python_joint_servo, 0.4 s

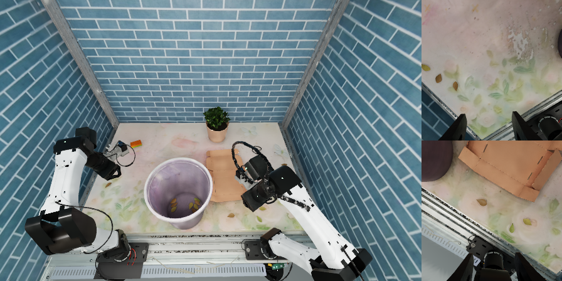R joints 30 59 68 -88 -4 -6, 139 -213 200, 13 15 -98, 58 -81 -5, 46. L joints 16 82 84 -82 10 51, 267 350 206, 21 -11 -97, -59 -81 -3, 49. Camera -125 -45 883, 64 -2 -77, -1 -100 2
right.servo_j([0.519, 1.034, 1.188, -1.527, -0.071, -0.099])
right.gripper.move(0.046)
left.servo_j([0.281, 1.426, 1.464, -1.425, 0.172, 0.889])
left.gripper.move(0.049)

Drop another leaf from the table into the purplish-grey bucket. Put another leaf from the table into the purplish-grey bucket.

right.servo_j([0.362, 0.996, 0.952, -1.415, -0.064, -0.252])
right.gripper.move(0.047)
left.servo_j([0.392, 1.613, 1.413, -1.282, 0.104, 1.067])
left.gripper.move(0.050)
